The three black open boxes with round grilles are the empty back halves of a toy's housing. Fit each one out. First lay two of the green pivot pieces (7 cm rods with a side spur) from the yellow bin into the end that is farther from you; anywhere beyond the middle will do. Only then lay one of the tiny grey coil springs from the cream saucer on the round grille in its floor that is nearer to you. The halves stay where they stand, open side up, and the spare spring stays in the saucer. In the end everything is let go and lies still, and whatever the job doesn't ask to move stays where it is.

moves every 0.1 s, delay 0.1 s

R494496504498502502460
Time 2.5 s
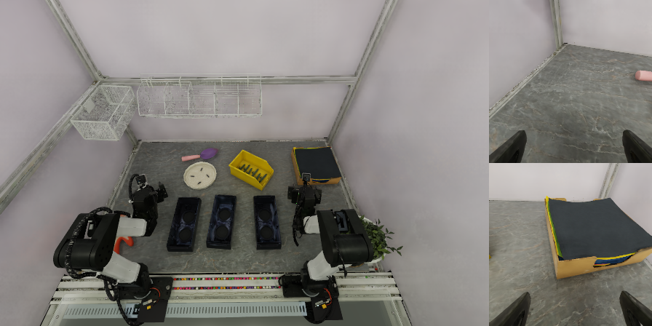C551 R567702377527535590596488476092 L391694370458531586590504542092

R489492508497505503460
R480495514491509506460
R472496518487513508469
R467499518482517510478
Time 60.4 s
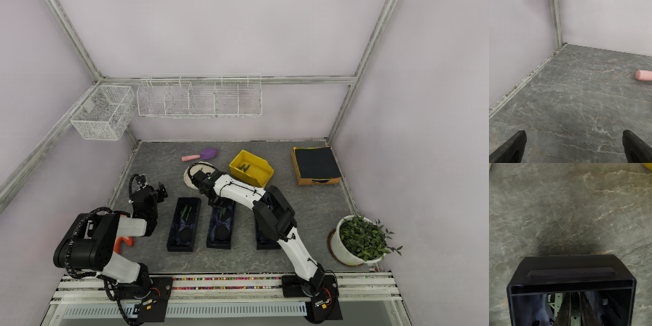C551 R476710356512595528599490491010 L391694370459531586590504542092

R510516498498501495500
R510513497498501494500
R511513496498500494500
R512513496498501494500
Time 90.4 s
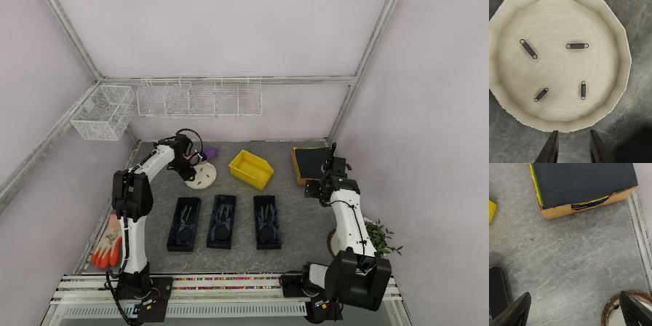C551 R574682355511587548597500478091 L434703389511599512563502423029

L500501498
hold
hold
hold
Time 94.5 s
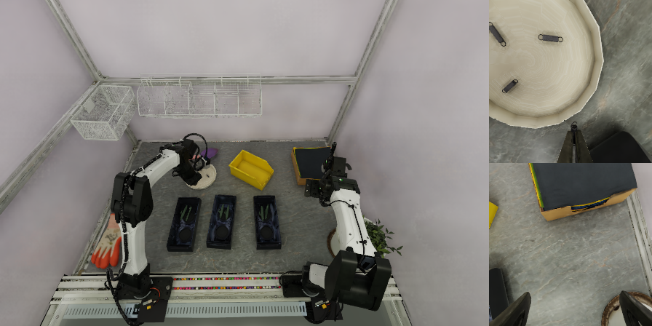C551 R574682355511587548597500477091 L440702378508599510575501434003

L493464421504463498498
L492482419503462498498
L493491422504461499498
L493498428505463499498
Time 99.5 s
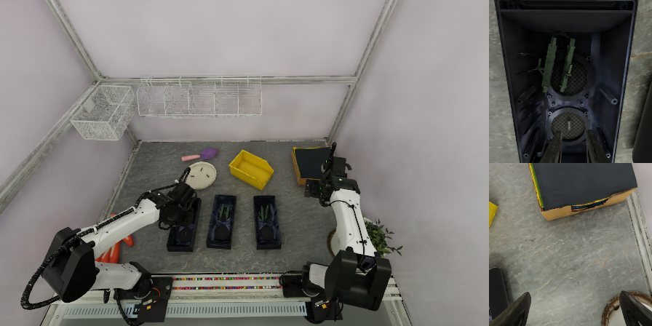C551 R574682355511587548597500477091 L437699336498598521600502500025

L503473576506510500500
L505483580507511499500
L507491582508512499500
L509498585509512499500
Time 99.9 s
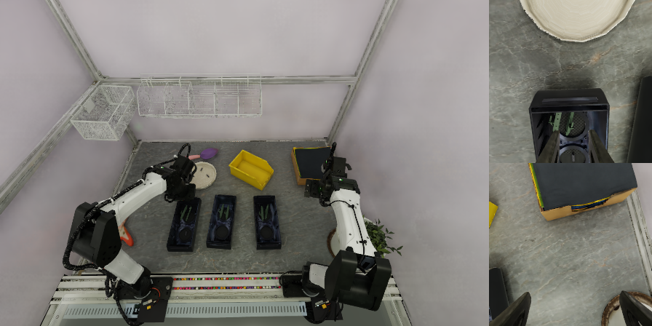C551 R574682355511587548597500477091 L437694360499597524600502495028

L510502588511512498500
L510507588512511498500
L509510589513510497500
L509514584513510497500
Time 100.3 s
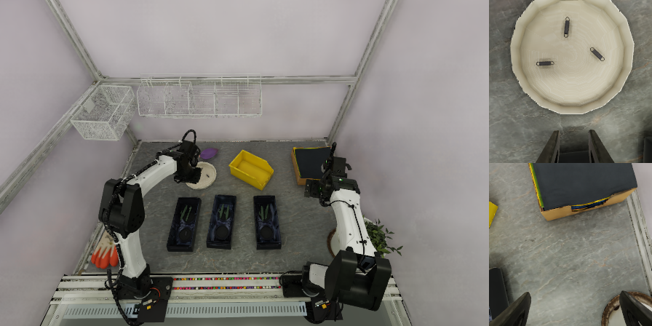C551 R574682355511587548597500477091 L439699386502596530599503486028

L510515581513509497500
L508516564511508497500
L507516549509506498500
L504515527506504498500
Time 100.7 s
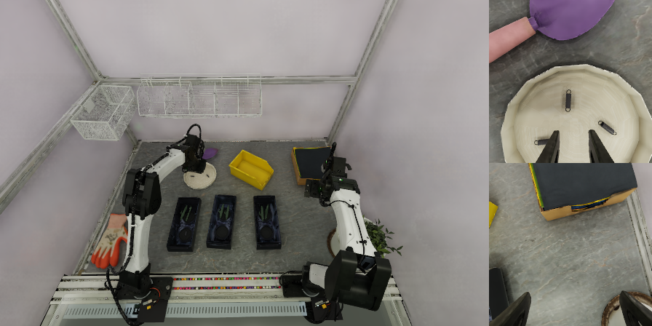C551 R574682355511587548597500477091 L441710407505593536598503479028

L503513516505503498500
L502504511505502498500
L501499509505501499500
L500498508504501499500
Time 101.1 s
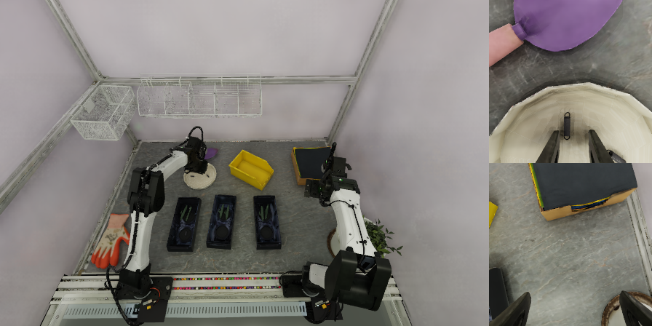C551 R574682355511587548597500477091 L442715410507593537597502477028

L500497507503501499500
L499497507503501499500
L499497506
L499497505
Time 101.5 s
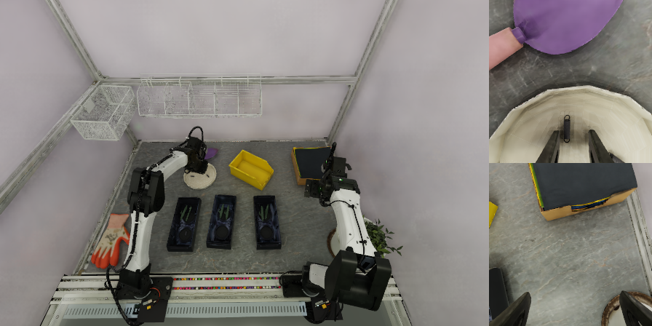C551 R574682355511587548597500477091 L442715410507592538597503476028

L500498504
L500499502
hold
hold
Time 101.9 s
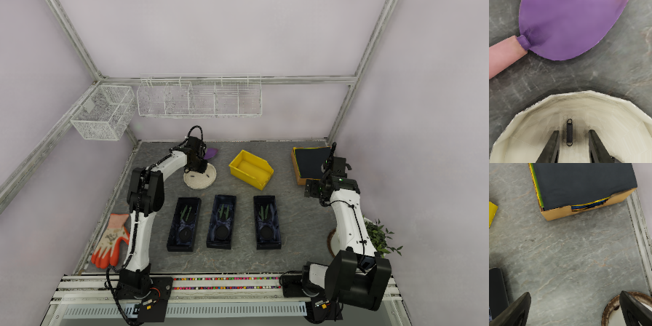C551 R574682355511587548597500477091 L442715411508592540597502476028

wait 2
L500503499500499500493
L499506498500499500493
L499506497500499500474
L499503498501500500478
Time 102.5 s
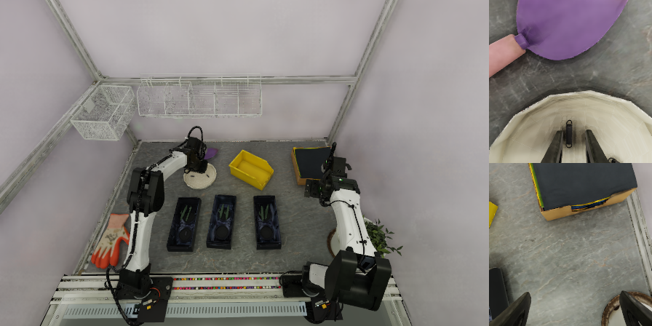C551 R574682355511587548597500477091 L442715412508591540597502476014

L499503496499500500493
L500504493
L500492496
L501480498499500500500
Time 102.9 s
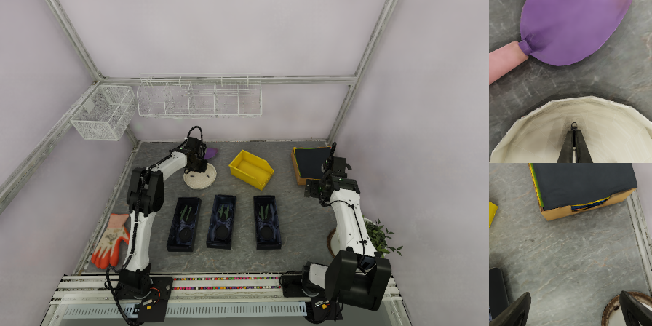C551 R574682355511587548597500477091 L442715413508590542597502476003

L503467496
L506456496501499500498
L514452482501498500498
L520451466500497501498
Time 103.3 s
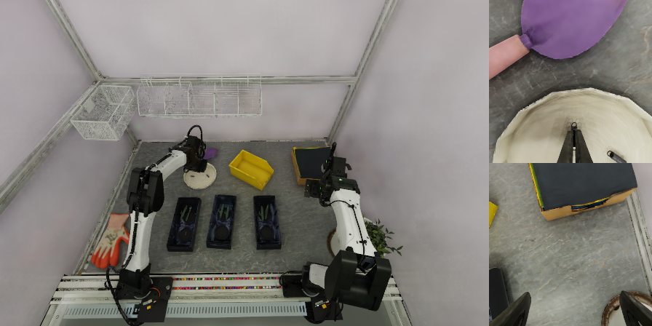C551 R574682355511587548597500477091 L441713411507592538597502476003

L530448447500496501498
L538450434500495501498
L540455428499494501498
L537459429499492501498
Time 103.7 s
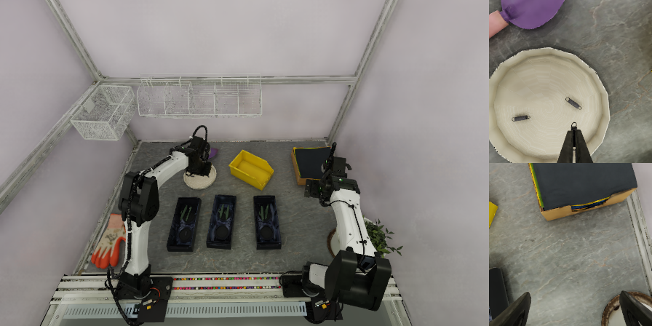C551 R574682355511587548597500477091 L451702394507593536597502476003

L532465429499491502498
L528471427499490502498
L525479424498489502498
L523484423498489502498
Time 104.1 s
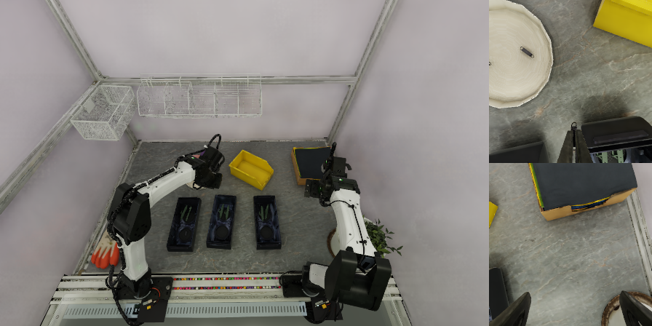C551 R574682355511587548597500477091 L465694371506594533597501478003

L520493424499489501498
L517501425500489500498
L508511430501489500498
L503517438502490499498
